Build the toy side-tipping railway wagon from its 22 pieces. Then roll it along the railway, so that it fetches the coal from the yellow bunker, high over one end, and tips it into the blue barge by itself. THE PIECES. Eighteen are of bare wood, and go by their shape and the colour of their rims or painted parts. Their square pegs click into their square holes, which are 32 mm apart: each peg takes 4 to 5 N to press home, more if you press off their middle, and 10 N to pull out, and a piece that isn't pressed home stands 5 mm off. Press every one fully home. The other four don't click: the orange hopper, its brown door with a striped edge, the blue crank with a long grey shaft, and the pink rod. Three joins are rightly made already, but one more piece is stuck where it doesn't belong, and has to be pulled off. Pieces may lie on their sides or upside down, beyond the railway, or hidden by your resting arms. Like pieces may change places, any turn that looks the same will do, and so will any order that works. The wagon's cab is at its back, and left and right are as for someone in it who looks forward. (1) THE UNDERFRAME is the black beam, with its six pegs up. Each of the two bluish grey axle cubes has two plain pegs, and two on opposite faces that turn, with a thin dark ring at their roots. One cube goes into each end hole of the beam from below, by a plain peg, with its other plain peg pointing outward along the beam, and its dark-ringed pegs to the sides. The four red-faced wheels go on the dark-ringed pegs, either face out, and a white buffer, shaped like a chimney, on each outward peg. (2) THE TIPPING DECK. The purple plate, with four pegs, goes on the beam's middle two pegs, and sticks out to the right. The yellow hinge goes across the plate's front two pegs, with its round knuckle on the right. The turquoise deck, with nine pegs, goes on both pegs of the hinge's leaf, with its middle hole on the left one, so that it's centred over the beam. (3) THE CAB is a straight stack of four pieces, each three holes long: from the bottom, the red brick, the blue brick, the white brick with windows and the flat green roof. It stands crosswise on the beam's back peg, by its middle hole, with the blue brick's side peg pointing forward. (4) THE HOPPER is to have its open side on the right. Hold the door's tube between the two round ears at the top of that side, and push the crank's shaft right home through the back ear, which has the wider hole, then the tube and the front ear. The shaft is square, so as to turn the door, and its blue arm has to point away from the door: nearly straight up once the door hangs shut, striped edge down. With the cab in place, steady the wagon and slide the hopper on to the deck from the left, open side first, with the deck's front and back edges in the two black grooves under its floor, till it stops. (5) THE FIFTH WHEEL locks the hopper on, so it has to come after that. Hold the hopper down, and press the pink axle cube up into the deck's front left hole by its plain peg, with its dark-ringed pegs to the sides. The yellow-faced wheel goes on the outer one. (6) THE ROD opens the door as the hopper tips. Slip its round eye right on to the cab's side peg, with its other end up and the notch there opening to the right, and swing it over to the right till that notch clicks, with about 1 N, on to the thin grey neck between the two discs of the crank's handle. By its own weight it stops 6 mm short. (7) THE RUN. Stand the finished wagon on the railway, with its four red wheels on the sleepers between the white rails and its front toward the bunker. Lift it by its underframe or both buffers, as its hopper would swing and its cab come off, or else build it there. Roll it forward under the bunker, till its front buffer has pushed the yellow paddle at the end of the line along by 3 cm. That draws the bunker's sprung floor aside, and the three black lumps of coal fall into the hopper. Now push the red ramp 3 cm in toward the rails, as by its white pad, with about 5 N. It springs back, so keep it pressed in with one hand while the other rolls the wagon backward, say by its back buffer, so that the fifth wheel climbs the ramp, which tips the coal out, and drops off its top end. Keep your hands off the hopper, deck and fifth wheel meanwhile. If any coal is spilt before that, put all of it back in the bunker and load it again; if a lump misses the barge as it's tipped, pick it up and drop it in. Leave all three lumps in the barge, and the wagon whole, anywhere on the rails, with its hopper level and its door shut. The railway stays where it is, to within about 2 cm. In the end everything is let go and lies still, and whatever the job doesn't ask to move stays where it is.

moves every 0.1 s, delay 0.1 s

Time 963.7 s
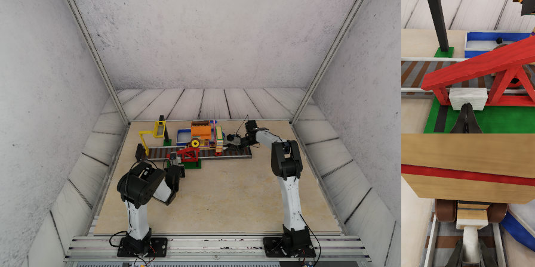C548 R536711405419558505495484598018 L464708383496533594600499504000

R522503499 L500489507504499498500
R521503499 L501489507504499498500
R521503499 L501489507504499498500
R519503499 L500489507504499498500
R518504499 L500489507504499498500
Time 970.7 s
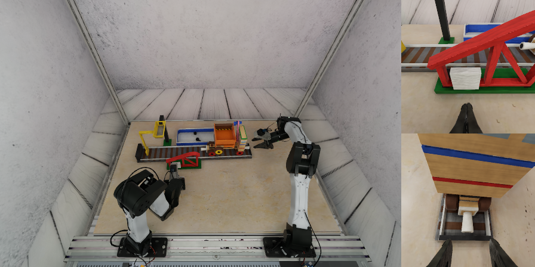C548 R574701406420559506494483598043 L466708366497533594600500503000

L498501494
L498501495
L499501496
L499501496
L499501496
L499501496
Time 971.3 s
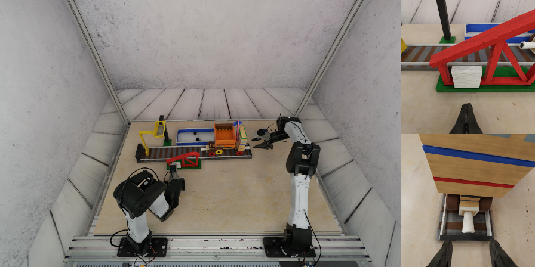C548 R574701405420559505494483598043 L466708366497533594600500503000

L499501496
L498501496
L498501497
L498501497
L498501498
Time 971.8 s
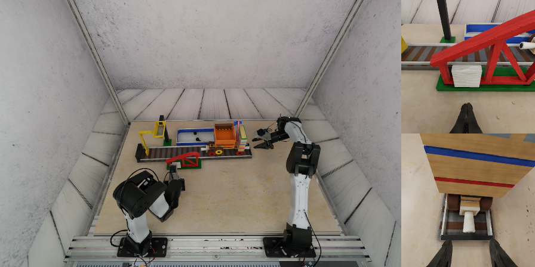C548 R574701405420559505494484598043 L466708365497533594600500504000

L498502497
L499502498
L499502498
L499502498
L499502498
L499502498
L499502498
L499502498
L499502498
L499503498498500501540
L499503498498500501540
L499502499499500501523
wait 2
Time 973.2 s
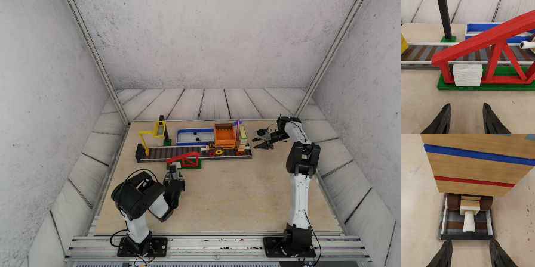C548 R574702405420559505494484599043 L465708365496534594600500504039

hold
hold
hold
hold
hold
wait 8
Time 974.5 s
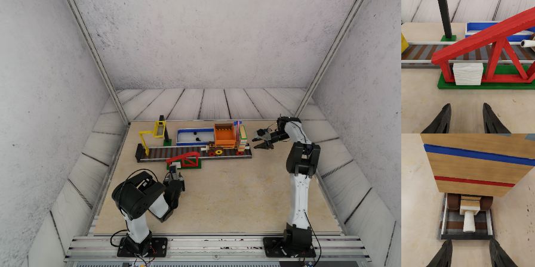C548 R574702405420559505494484599043 L465709364496534594600500504039

done
